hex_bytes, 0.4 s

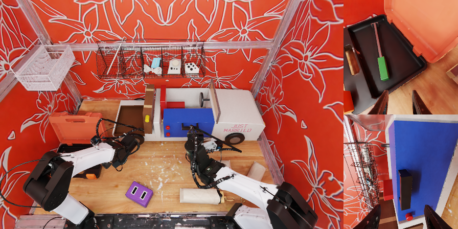R 89 676 458, -1 26 96, -1 96 -26, 62. L -345 789 416, -68 61 41, 54 4 84, 33. Camera 874, -1 76 65, 100 1 0

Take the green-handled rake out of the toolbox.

7FB7E47F381F7F083A5408777069579767EA6ECA7F
